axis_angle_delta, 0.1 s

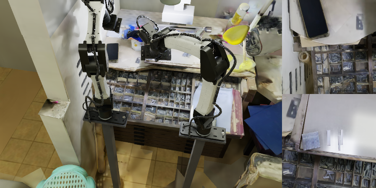R 271 39 186, 58 8 -81, 16 -99 3, 93. L 276 269 307, 48 -1 -88, -3 -100 0, 94. Camera -726 -84 1020, 66 13 -74, 19 -98 0

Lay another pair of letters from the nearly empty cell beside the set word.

done
